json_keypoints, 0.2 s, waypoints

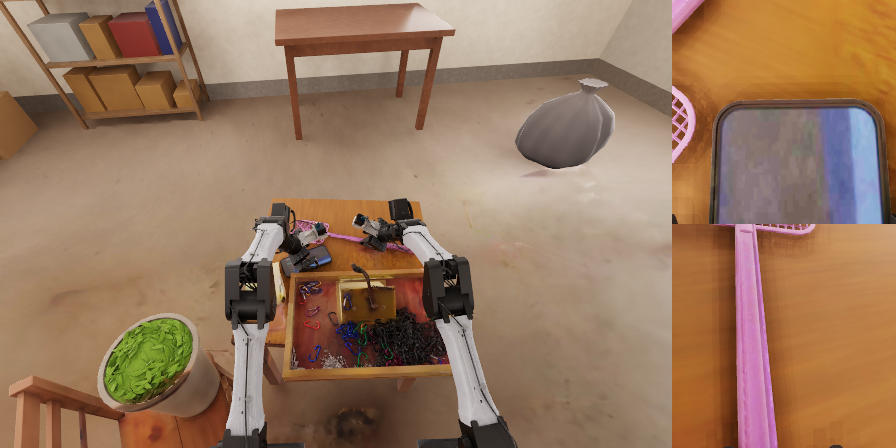R 628 -58 20, 43 61 -66, 90 -36 25, 43. L 557 130 19, 23 -50 -84, -93 -37 -3, 94. Camera -48 47 827, 68 -1 -73, -2 -100 -1
{"right": {"points": [576.2, -131.4, 100.0, 600.0, -46.8, 12.5, 656.2, -69.4, 28.3]}, "left": {"points": [529.7, 189.2, 119.3, 503.9, 108.3, 17.1, 610.0, 151.0, 20.6]}}

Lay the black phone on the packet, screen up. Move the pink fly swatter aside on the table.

{"right": {"points": [573.3, -125.2, 84.3, 612.8, -47.4, 1.3, 630.9, -54.6, 5.5]}, "left": {"points": [526.5, 187.4, 100.5, 512.2, 112.9, -0.6, 586.0, 142.6, -1.7]}}
